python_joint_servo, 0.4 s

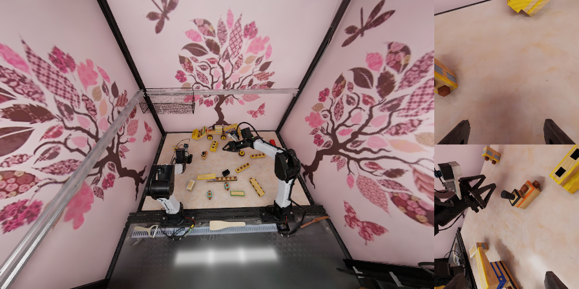R joints 21 115 89 -28 -51 17, 403 -12 162, 7 86 -50, 41 -48 -77, 68. L joints 0 97 40 21 -2 12, 434 305 62, 81 3 -58, -11 -97 -20, 64. Camera -140 80 871, 64 -3 -77, -4 -100 0
right.servo_j([0.364, 1.999, 1.550, -0.481, -0.893, 0.300])
right.gripper.move(0.068)
left.servo_j([-0.005, 1.688, 0.699, 0.374, -0.034, 0.207])
left.gripper.move(0.064)

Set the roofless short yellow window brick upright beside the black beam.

right.gripper.move(0.067)
left.servo_j([0.118, 1.963, 0.580, 1.129, -0.192, -0.071])
